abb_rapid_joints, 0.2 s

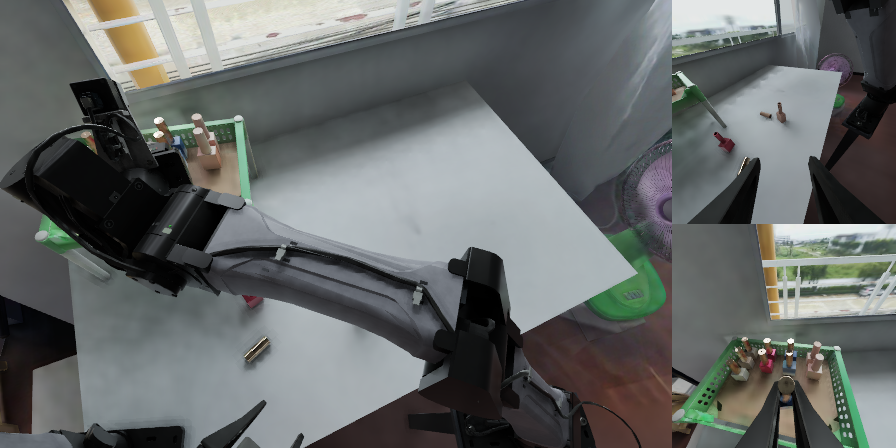R joints 68 132 130 -25 46 22, 345 216 272, 89 30 -33, 30 -95 -4, 14. L joints -124 68 37 -43 -71 -69, 24 54 165, 73 -61 -30, -66 -75 -8, 53. Camera 32 -2 622, 48 -6 -87, -7 -100 3
T_ROB_R: MoveAbsJ [67.8,132.4,130.5,-25.1,45.8,22.3], vmax, fine, tool0;
T_ROB_R: g_MoveTo 13.8;
T_ROB_L: MoveAbsJ [-124.4,67.5,37.0,-43.1,-70.8,-69.0], vmax, fine, tool0;
T_ROB_L: g_MoveTo 53.0;

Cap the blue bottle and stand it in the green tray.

T_ROB_R: MoveAbsJ [65.5,148.2,154.3,-37.4,45.4,23.5], vmax, fine, tool0;
T_ROB_R: g_MoveTo 0.0;
T_ROB_L: MoveAbsJ [-124.5,67.2,36.7,-43.1,-70.9,-68.8], vmax, fine, tool0;
T_ROB_L: g_MoveTo 54.1;
